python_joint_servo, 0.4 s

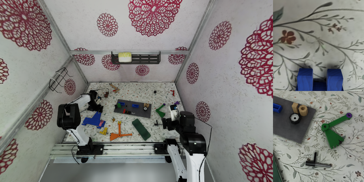R joints -3 33 67 -79 -10 -9, 140 -281 284, 71 13 -69, 18 -98 0, 86. L joints 3 105 71 -55 -1 13, 323 323 44, -1 1 -100, -19 -98 -1, 82. Camera -118 -61 887, 64 -1 -77, -1 -100 0
right.servo_j([-0.052, 0.572, 1.163, -1.380, -0.176, -0.149])
right.gripper.move(0.086)
left.servo_j([0.055, 1.828, 1.244, -0.964, -0.025, 0.232])
left.gripper.move(0.082)

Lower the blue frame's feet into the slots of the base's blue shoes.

right.servo_j([-0.075, 0.569, 1.177, -1.382, -0.197, -0.167])
left.servo_j([0.054, 1.854, 1.185, -0.866, -0.017, 0.239])
left.gripper.move(0.081)
